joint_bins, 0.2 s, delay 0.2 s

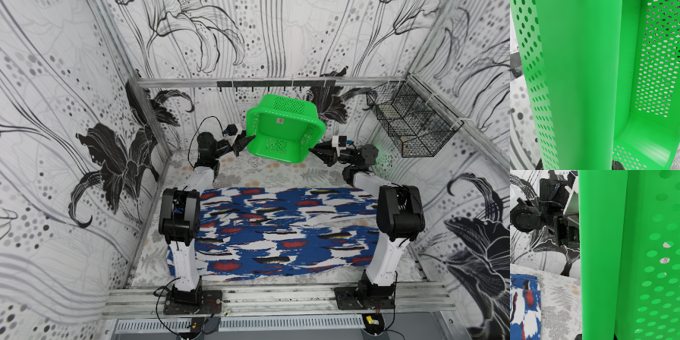R joints 0 115 77 70 -76 11, 454 -144 314, 20 97 13, 91 -23 36, 14. L joints -8 117 88 44 56 7, 516 94 332, 42 -90 13, -83 -44 -35, 20. Camera -109 88 879, 63 -1 -78, -2 -100 0

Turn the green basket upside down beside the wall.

129 137 146 134 128 112 0 130 144 150 152 130 126 0
